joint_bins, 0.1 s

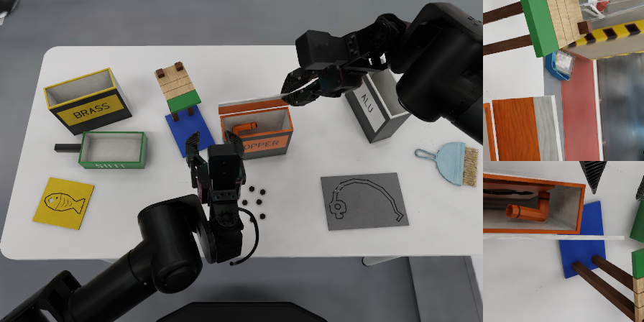R joints -77 -47 76 -96 -20 26 59, 540 -87 217, 14 53 -84, 95 16 26, 4. L joints -15 24 -49 -125 47 35 77, 473 66 171, 91 15 -40, 11 -99 -11, 53. Camera 145 8 848, 37 -1 -93, 0 -100 1

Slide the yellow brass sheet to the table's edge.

132 120 128 115 130 127 115 0 130 140 143 123 149 144 125 147
